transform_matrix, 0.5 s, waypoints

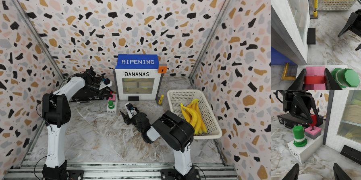R 358 -6 85, 77 61 -18, 63 -78 1, 62. L 466 94 121, -2 -85 -53, -100 0 3, 33. Camera -60 -57 795, 64 -2 -77, -1 -100 1
right matrix: 0.134 0.626 0.768 0.358 0.121 -0.780 0.614 -0.006 0.983 0.010 -0.181 0.085; gripper: 0.062
left matrix: 0.022 -1.000 -0.017 0.466 -0.531 0.003 -0.848 0.094 0.847 0.028 -0.531 0.121; gripper: 0.033

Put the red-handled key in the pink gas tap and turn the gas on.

right matrix: 0.155 0.676 0.721 0.329 0.149 -0.737 0.659 -0.063 0.977 0.006 -0.215 0.133
left matrix: 0.073 -0.995 0.072 0.467 -0.540 -0.100 -0.836 0.092 0.839 0.022 -0.544 0.119; gripper: 0.000
